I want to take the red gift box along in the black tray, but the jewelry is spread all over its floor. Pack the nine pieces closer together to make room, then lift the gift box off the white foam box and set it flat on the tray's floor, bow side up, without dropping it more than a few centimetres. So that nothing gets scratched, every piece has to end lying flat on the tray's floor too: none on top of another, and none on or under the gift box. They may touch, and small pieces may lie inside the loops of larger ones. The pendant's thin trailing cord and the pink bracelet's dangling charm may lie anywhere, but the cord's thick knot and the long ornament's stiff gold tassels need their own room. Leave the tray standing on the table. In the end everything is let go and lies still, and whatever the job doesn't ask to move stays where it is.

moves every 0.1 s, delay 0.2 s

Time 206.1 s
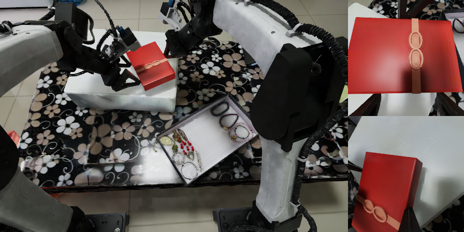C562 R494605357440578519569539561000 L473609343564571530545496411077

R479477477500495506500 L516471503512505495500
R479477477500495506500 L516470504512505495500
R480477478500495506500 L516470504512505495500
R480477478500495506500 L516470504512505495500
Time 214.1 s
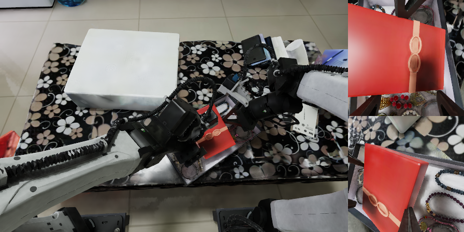C562 R540625311440580509559536572000 L520629295556579527549495413077

R492496491494499507500 L530464512513509484500
R492496491494499507500 L530463512513509484500
R492498491493498508500 L531465511513509484500
R492500490492497508500 L531467511512510484500
R493502491492495508500 L532468511513511484500
R494503492492494508500 L533469510513511484500
R494503492493493508500 L535469508514512484500
R494502492493493507500 L537468506514513484500
R494500490493494507500 L537467506513513484500
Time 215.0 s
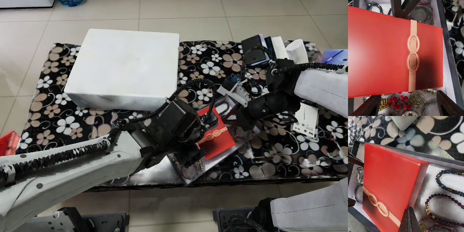C562 R541628311439579506556538574000 L521631295556579526548495412077

R493501489493496507500 L536466506513512484500
R493503487493498507500 L536466507513512483500
R493505487493498507500 L535466508513511483500
R492507486493498507500 L535467508513511483500
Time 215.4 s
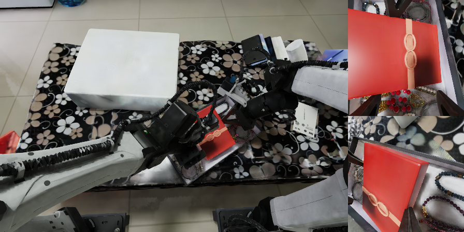C562 R541629312439579503553538576000 L521632294556579525546495411077

R492508486493498507500 L534467508513511484500
R491509486493499507500 L534468508513510484500
R491508486493499507500 L534467508513510484500
R491506485492499507500 L534466508513510484500
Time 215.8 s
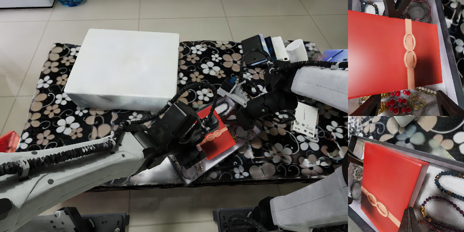C562 R541630312438579503552538577000 L521632294556579525545495411077

R491505485492499507500 L534465509513510484500
R491504486492499507500 L534464509513510483500
R491504486492499507500 L534464509513510483500
R491504486492499507500 L534464509513510483500
R491503486493499507500 L534464509513510484500
